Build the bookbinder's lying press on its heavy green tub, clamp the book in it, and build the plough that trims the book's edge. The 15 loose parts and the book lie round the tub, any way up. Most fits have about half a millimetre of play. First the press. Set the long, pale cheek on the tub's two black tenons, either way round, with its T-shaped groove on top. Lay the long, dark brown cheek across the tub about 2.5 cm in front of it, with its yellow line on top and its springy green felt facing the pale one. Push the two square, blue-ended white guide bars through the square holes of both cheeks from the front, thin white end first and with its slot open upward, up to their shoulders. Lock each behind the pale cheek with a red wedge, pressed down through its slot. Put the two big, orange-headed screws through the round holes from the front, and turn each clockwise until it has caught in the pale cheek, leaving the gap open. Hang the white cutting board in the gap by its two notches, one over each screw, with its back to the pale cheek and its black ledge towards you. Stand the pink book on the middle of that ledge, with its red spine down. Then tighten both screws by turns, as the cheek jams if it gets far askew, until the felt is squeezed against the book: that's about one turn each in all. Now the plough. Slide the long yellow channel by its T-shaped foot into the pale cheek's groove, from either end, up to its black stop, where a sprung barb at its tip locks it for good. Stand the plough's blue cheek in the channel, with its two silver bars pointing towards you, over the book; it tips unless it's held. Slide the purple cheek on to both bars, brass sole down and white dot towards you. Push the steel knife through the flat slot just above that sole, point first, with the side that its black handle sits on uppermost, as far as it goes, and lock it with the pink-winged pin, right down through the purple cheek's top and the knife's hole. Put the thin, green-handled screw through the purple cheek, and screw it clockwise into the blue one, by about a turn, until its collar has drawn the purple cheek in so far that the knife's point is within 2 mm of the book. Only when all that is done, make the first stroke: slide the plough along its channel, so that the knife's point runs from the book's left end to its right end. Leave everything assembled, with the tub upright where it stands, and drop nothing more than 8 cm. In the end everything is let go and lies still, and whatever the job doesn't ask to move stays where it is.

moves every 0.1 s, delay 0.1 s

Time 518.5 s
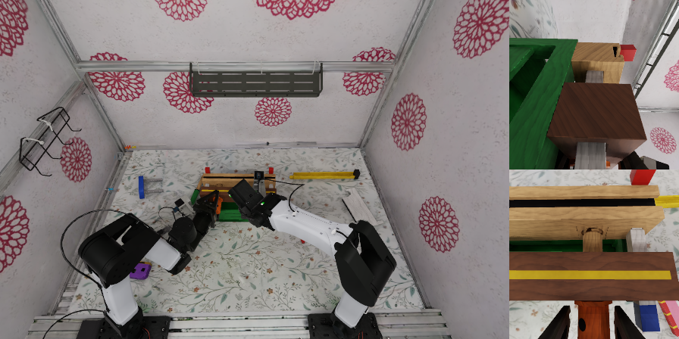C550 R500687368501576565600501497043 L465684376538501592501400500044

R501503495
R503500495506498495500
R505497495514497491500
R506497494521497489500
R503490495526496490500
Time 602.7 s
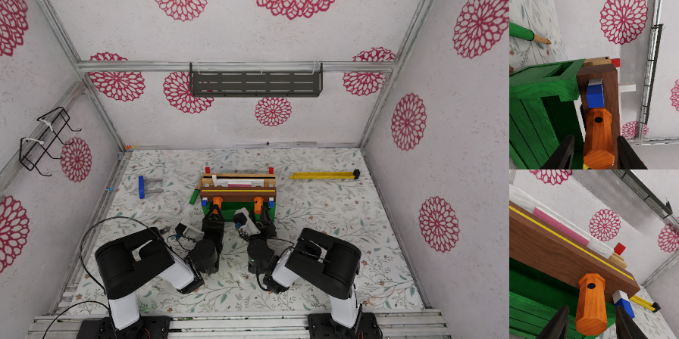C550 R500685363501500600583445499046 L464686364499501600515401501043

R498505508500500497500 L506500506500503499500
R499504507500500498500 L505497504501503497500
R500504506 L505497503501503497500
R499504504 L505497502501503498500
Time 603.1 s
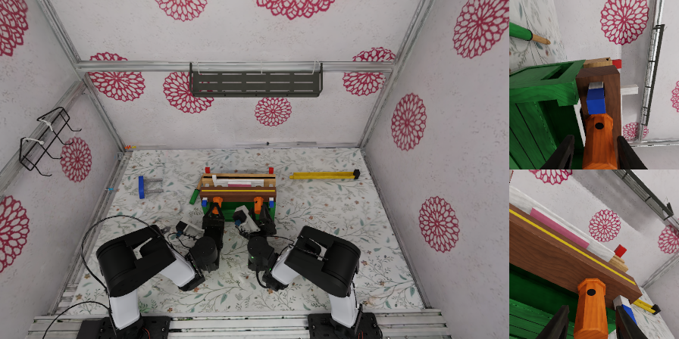C550 R500685365501500600583444499046 L464686366499501600515401501043

R499504503 L506498501501503498500
R499504503 L506498501501503498500
R499504503 L505498501
R499504502 L505498500
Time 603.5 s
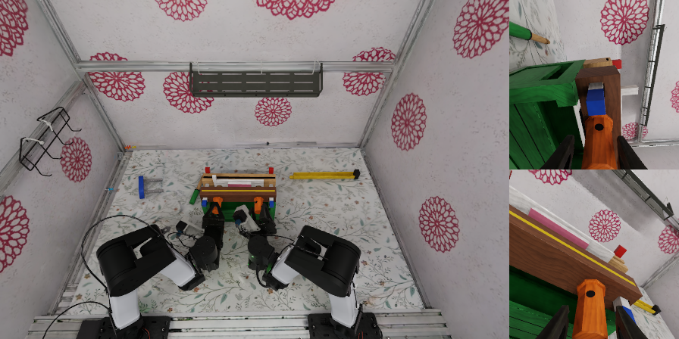C550 R500685365501500600583444499046 L464686366500501600514401501043

R499504502 L504498500
R499503501 L503499500
L502499500
hold
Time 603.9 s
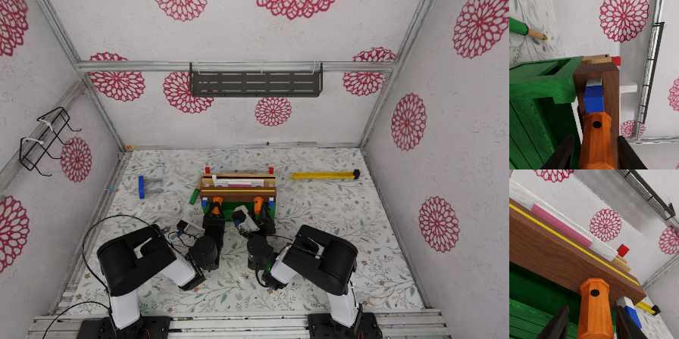C550 R500686366501500600582443500046 L465686366502500600513401500043

hold
hold
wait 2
R500500500500500500494 L500500500500499501494
R501500502500500500494 L500500501500499501494
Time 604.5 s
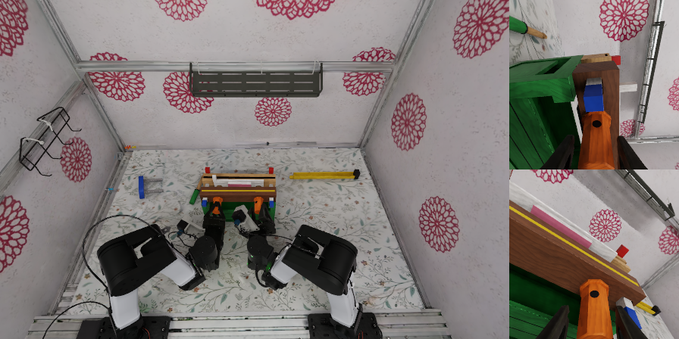C550 R500686366501500600582443499044 L465686366502500600512401500042

R501500502500500500488 L500500501500499501488
R500500501500500500488 L499501501499500501488
R499500500500500500488 L499502500499500501488
R499500500500499500488 L499502500499499501488
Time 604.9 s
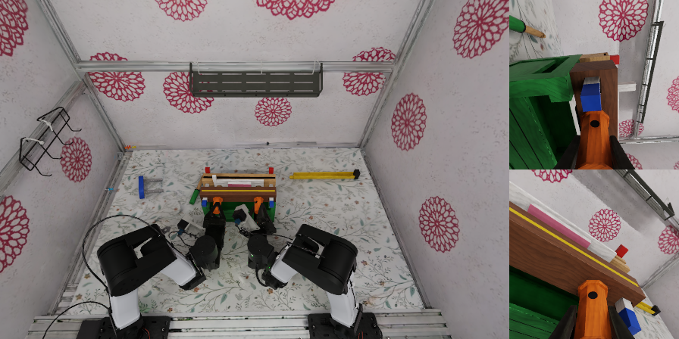C550 R500686366501500600582443499029 L466685366502499600512401499027

R499501499500499500488 L499501500499499501488
R499501499500499500488 L498501500499499501494
R499501499500499500494 L499501500499500501494
R499501499500499500494 L499501500499500501494
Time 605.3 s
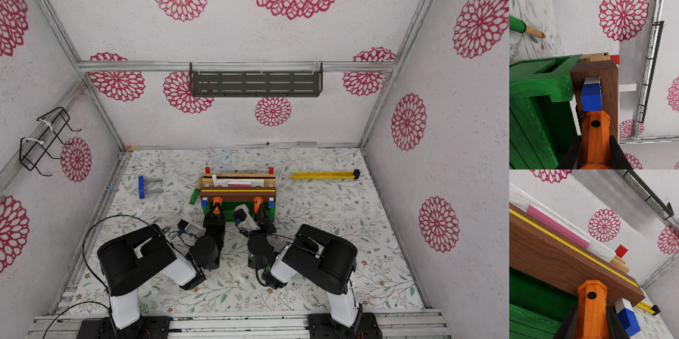C550 R500686366502500600583444499026 L466685366502500600512401499026

R499501503500499509494 L499501507500500521504
R499501503500499519504 L499501508501499540500
R499501504501499528500 L499501508501499557500
R499501506501499533500 L499501506502499566500
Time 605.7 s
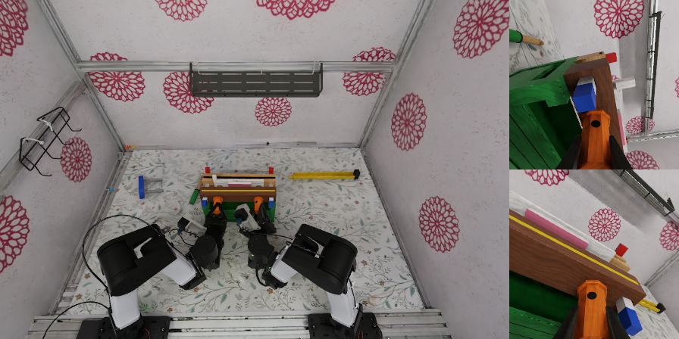C550 R500686367501500600587451498026 L466685367502500600531405499026

R499501505501499536500 L499501505502499570500
R498501505500499537500 L499501504502499573500
R498501504500499537500 L499500504502499573500
R498501504500499537500 L499500503502499574500
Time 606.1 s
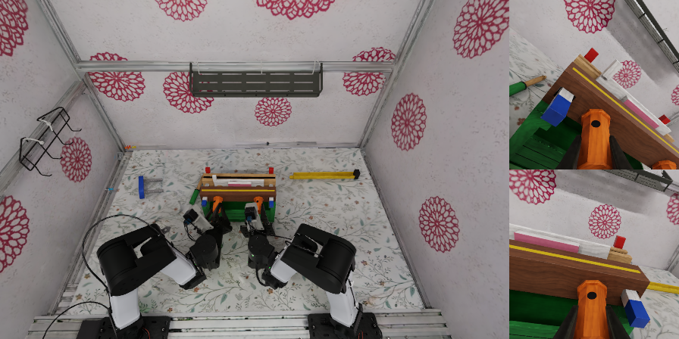C550 R500686367502499600598481498026 L466685367502500600582442498026

R498501503500499537500 L499500502502499574500
R498501503500499537500 L499500502502499574500
R498501504500499537500 L499499502502499574500
R498501506500499536500 L499499502503499574500
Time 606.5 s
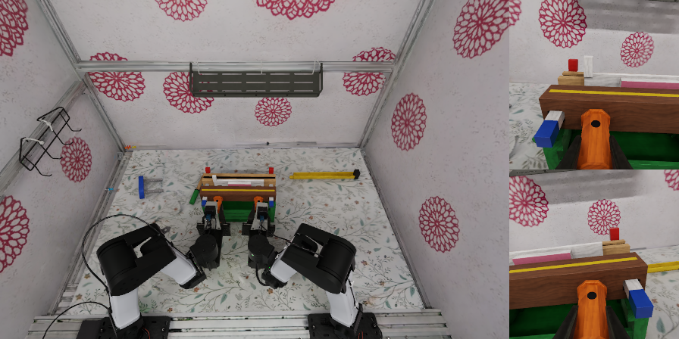C550 R500686367502499600599516498026 L466685367502500600600508498026

R498501505500499526500 L500499501502500554500
R498501505500499516500 L500499501501500534500
R498501505500499509500 L500499501501500517500
R498501504500499505500 L500499503501500509500
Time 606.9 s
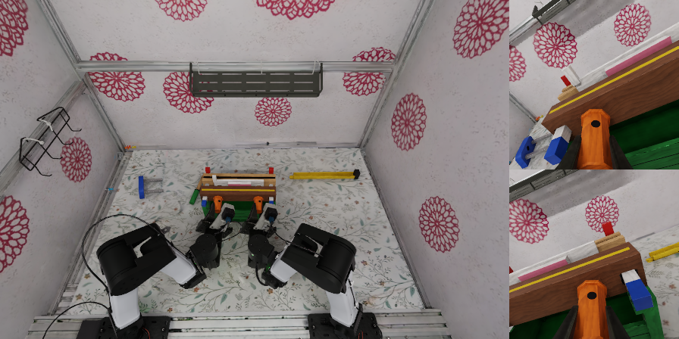C550 R500686367502499600592539498026 L466686367502500600584554499026

R500500500500500500500 L500500500500500500500
R500500500500500500500 L500500500500500500500
hold
hold
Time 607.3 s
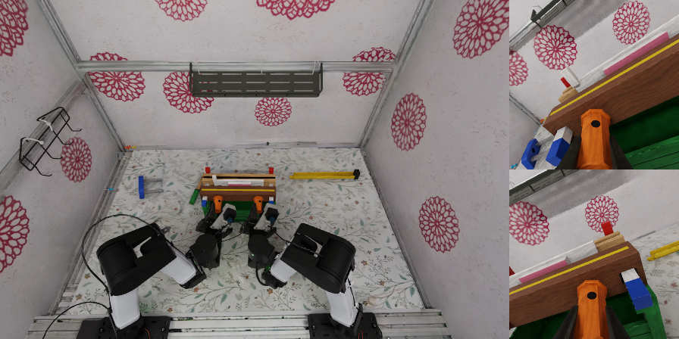C550 R500686367502499600591541499026 L466686367501500600582557499026

hold
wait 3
R500500500500500500520 L500500500500500500518
R500500500500500500519 L500500500500500500518
R501500500500500500513 L500499500500500499512
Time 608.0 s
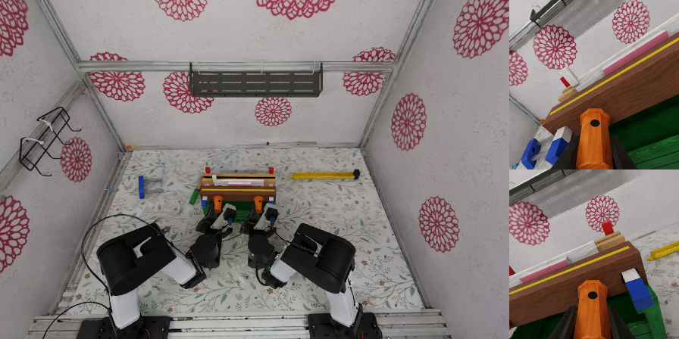C550 R500686367502499600591541499037 L466686367501501600581558498037

L500497500
L500497500
L500496500
R502501500500501493500 L500496500501500479500
R502501500499501487500 L500496500501500460500
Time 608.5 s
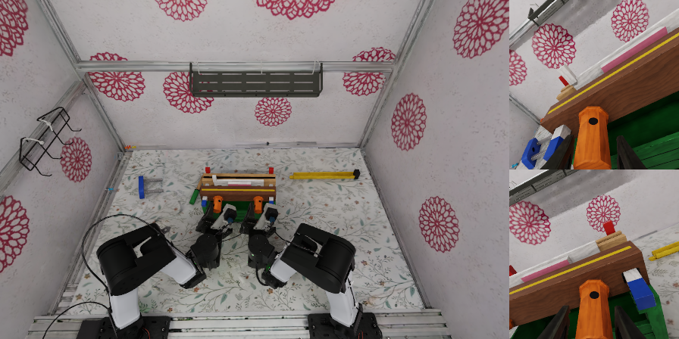C550 R500686367501499600591541500044 L466686367501502600583556498043

R501501500499501481500 L500497500500500444500
R501501500499501478500 L500496500500500436500
R501501500499501476500 L500497500500500432500
R501501500499501476500 L500497500500500431500
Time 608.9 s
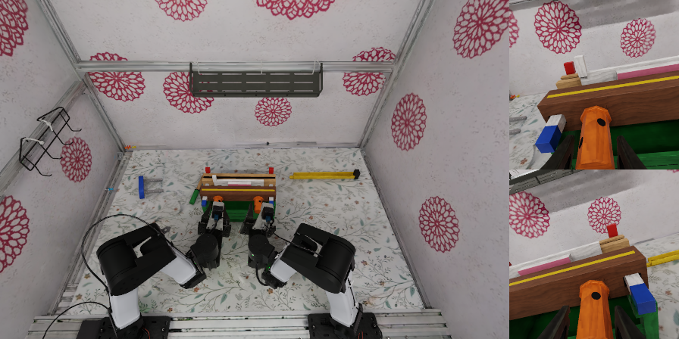C550 R500686367501498600596527499044 L465686367501501600599513499043

R501501500499501475500 L500497500500500430500
R501501500499501475500 L500497500500500429500
R501501500499501475500 L500498500499500429500
R501501500499501475500 L501498500499501429500
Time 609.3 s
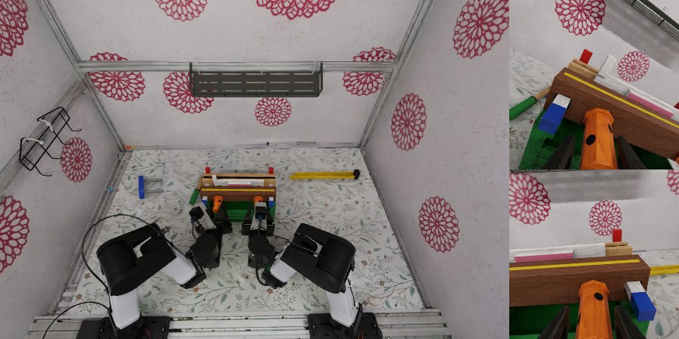C550 R500686367501498600600505499044 L465686367501501600586448500043

R501501500499501475500 L501498500499501429500
R501501500499501475500 L500498500499500430500
R501501500499501475500 L500498500499500430500
R501501500499501475500 L500498500499500430500
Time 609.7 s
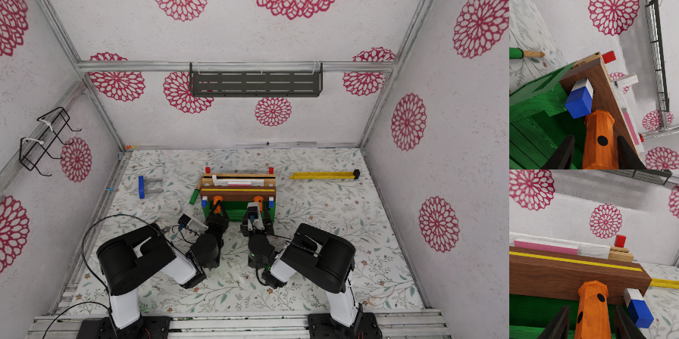C550 R500686367501499600598482499044 L465686367501501600534406501043

R501501500499501482500 L500498500500500450500
R501501500499501488500 L500498500500500469500
R501501500499501494500 L500498500500500484500
R501501500500501496500 L501498500501500492500
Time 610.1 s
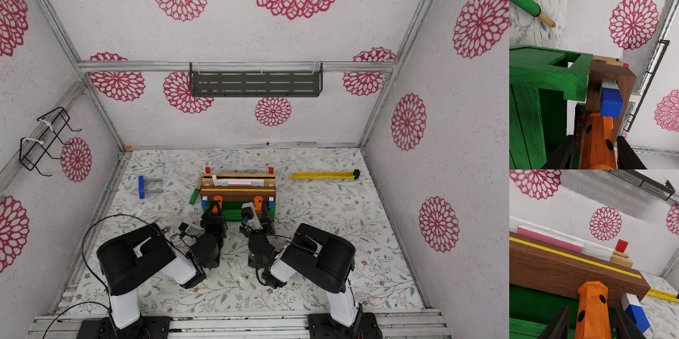C550 R500686367501499600594467499044 L465686367501501600487401501043

L500498500501500496500
hold
hold
hold
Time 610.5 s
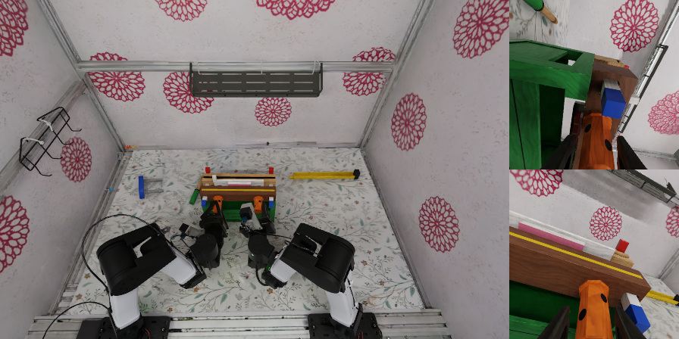C550 R500686367501499600593464499044 L465686367501501600482402501043

hold
hold
hold
hold
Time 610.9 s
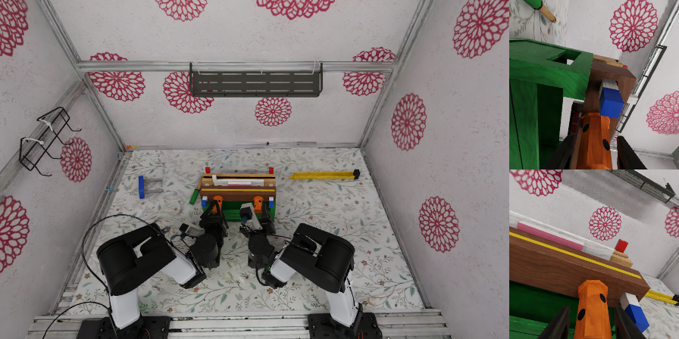C550 R500686367501499600593464498044 L465685367501500600481402500043

R500499500500500501494 L500502500499500501494
R500500502500500501494 L500502502499500501494
R499500502500500500488 L501502502499500501488
R499500502500500500488 L500502502499500501488
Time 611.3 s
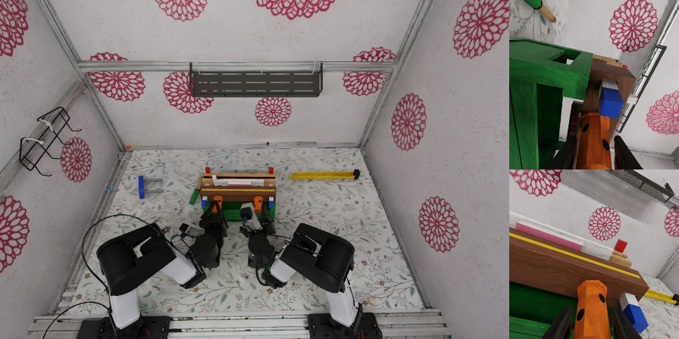C550 R500686367502499600593464498037 L465685368501500600481402500036

R499500501500499500488 L500503501499500502488
R500499501500499500488 L499503501499500502488
R500499501500499500488 L499503501499500502488
R500500501499499500494 L499503501499500502494
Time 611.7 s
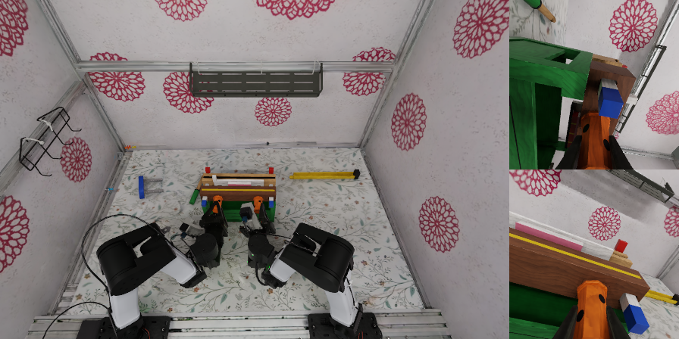C550 R500686367502498600593464498026 L465685368501500600481402500026

R500500501500499500494 L499503501499500502494
R500500504500499511494 L500503505499500513494
R500500504500499523504 L500503507500500524504
R500500503501499532500 L500503506500500533500
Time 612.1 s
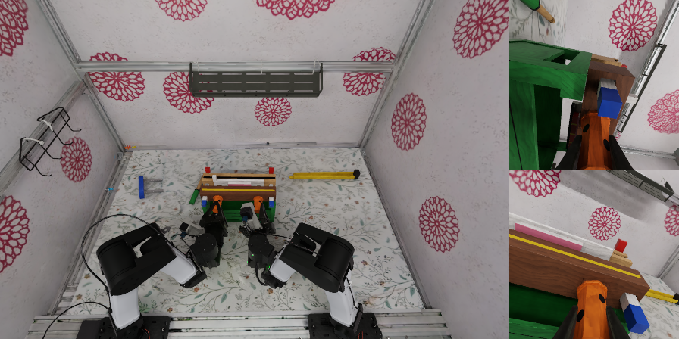C550 R500686367502498600595468498026 L465685368501500600486401500026

R500500503501499537500 L500502505500499538500
R500500502501499540500 L500503504500499540500
R500500502501499541500 L499503503500499541500
R500500501501499542500 L499502503500499542500
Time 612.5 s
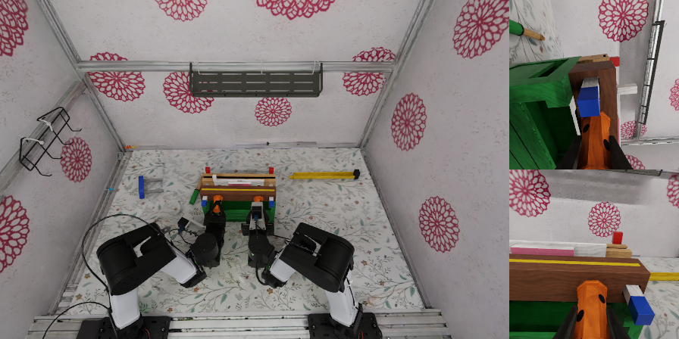C550 R500686367502498600600501498026 L465685368501500600519402500026

R500500501501499542500 L499502502500499542500
R500500501501499542500 L499502502500499542500
R500500500501499542500 L499502502500499542500
R499500502501499541500 L499502501500499543500
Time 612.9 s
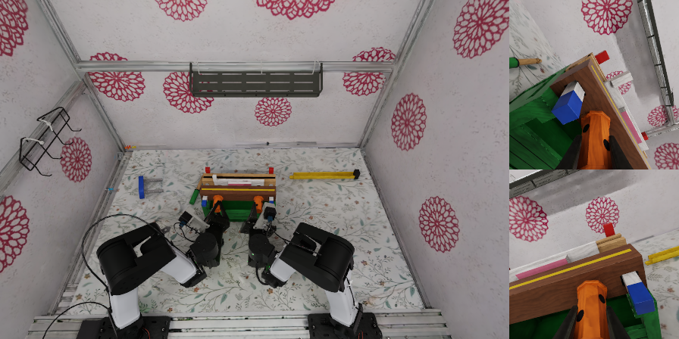C550 R500686368502498600592539499026 L466685368501500600554416499026

R499500503501499541500 L499502501500499543500
R499499503501499541500 L499502501500499543500
R499500503501499542500 L499502501500499543500
R499499502501499542500 L499502501500499542500
